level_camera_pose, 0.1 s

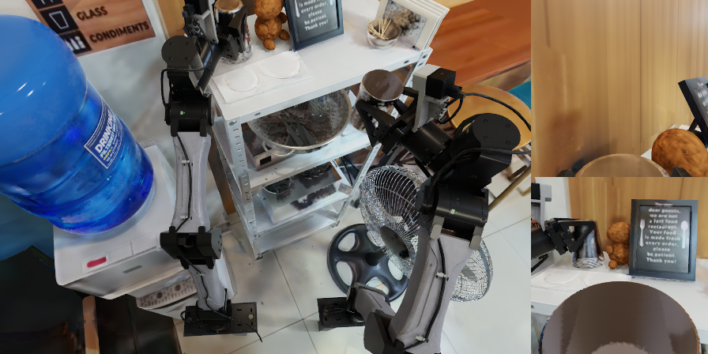R 185 393 383, -59 -7 80, 80 0 59, 63. L -83 355 597, 40 -31 86, 91 1 -41, 64. Camera 458, -2 87 50, 100 2 0
R546598346441493580580500559063 L479589399540469586591501459064

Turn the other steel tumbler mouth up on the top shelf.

R546598346441493580580500559022 L479586398539466585591501459023
